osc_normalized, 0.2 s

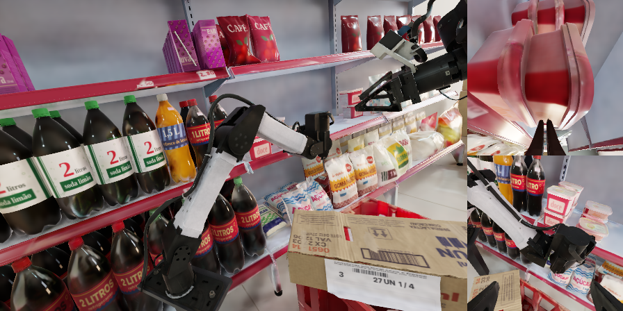R 338 -87 752, 22 93 -28, 97 -18 14, 91. L 574 101 623, 88 48 -2, 3 -2 100, 2. Camera -210 -28 813, 83 48 -28, 45 -88 -19

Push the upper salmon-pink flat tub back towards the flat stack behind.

[0.000, 0.000, 0.000, 0.000, 0.000, 0.000, -1.00, 0.000, 0.000, 0.000, 0.000, 0.000, 0.000, 0.95]
